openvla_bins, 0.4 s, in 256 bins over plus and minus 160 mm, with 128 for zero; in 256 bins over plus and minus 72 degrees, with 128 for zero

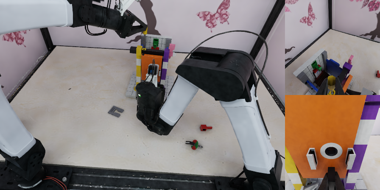R 42 -56 710, 18 -65 74, 98 14 -11, 10. L 0 -224 596, 83 -1 55, 43 63 -64, 14. Camera 543, 3 -72 -69

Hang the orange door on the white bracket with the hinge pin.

128 133 134 128 128 128 0 128 128 128 128 128 128 0
